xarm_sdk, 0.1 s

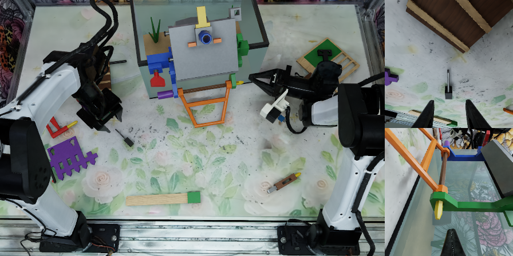R 426 -152 89, 26 96 -2, 0 2 100, 0. L 297 237 62, -16 -18 -97, 73 -68 1, 40. Camera -1 3 844, 34 2 -94, 1 -100 -2
right.set_servo_cartesian([425.9, -152.4, 89.1, 91.2, 0.5, 164.7])
right.set_gripper_position(0)
left.set_servo_cartesian([296.8, 237.4, 62.1, 179.7, 14.1, 47.0])
left.set_gripper_position(362)

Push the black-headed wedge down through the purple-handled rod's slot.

right.set_servo_cartesian([425.8, -152.3, 88.8, 91.3, 0.5, 164.7])
left.set_servo_cartesian([289.6, 232.4, 40.0, 179.5, 14.4, 47.0])
left.set_gripper_position(282)
